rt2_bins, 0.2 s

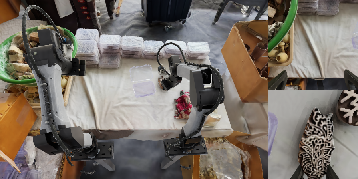R 354 -192 30, 20 12 -97, 51 -86 0, 37. L 276 273 321, 48 -1 -88, -3 -100 0, 93. Camera -176 24 878, 52 -2 -85, -5 -100 -1

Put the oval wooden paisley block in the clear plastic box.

0 128 129 128 130 128 128 53 128 128 128 128 128 128 0
